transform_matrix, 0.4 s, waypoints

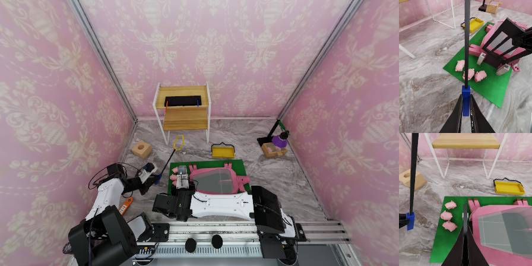R 197 136 139, 83 3 -55, 5 -100 1, 6. L 218 284 106, 47 -65 -60, -80 -59 1, 13. Camera -51 64 797, 63 0 -77, 0 -100 0
right matrix: 0.549 0.045 0.834 0.197 0.035 -0.999 0.031 0.136 0.835 0.012 -0.550 0.139; gripper: 0.006
left matrix: 0.362 -0.804 0.472 0.218 -0.473 -0.595 -0.650 0.284 0.803 0.012 -0.596 0.106; gripper: 0.013

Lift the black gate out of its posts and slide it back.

right matrix: 0.546 0.045 0.837 0.194 0.030 -0.999 0.034 0.136 0.837 0.007 -0.547 0.127; gripper: 0.000
left matrix: 0.354 -0.807 0.472 0.218 -0.476 -0.590 -0.652 0.284 0.805 0.007 -0.593 0.106; gripper: 0.000
